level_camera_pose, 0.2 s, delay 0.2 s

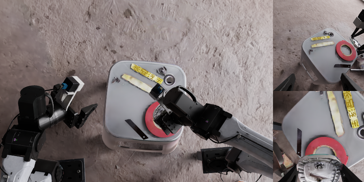R 90 959 115, -42 89 16, 67 18 72, 74. L -155 870 151, 63 60 50, 70 -16 -69, 81. Camera 1065, 0 98 19, 100 0 0
R523740279458589516567518572074 L461718288563560550570484431081

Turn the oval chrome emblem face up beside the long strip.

R515725281419556516534523591033 L479716285588530537542487410094
